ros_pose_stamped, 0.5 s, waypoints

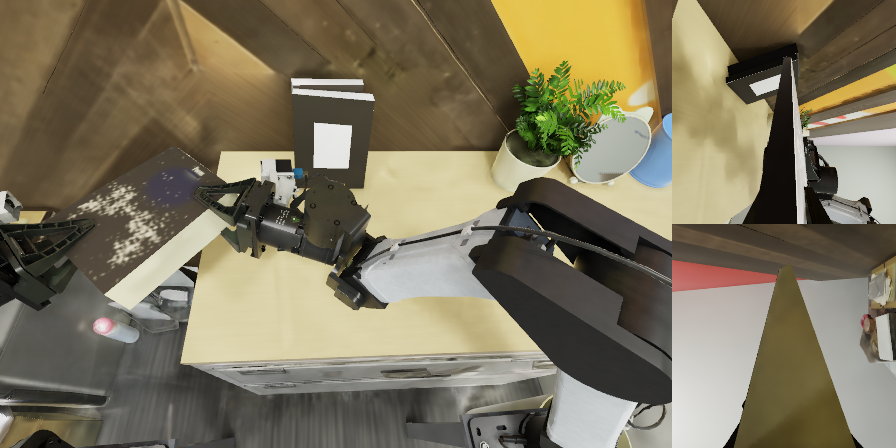R 312 147 187, 35 93 8, -5 11 -99, 40. L 265 280 201, 66 -74 -13, 3 -14 99, 23. Camera 47 3 558, 51 -7 -85, -7 -100 4
right_pose: {position: {x: 0.3116, y: 0.1468, z: 0.1870}, orientation: {x: -0.660, y: 0.148, z: -0.099, w: 0.730}}
right_gripper: {position: 0.0403}
left_pose: {position: {x: 0.2647, y: 0.2796, z: 0.2007}, orientation: {x: 0.711, y: 0.244, z: 0.258, w: 0.607}}
left_gripper: {position: 0.0230}

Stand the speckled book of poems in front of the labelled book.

right_pose: {position: {x: 0.3128, y: 0.1486, z: 0.1831}, orientation: {x: -0.661, y: 0.148, z: -0.100, w: 0.729}}
right_gripper: {position: 0.0000}
left_pose: {position: {x: 0.2647, y: 0.2798, z: 0.1998}, orientation: {x: 0.713, y: 0.244, z: 0.257, w: 0.605}}
left_gripper: {position: 0.0000}
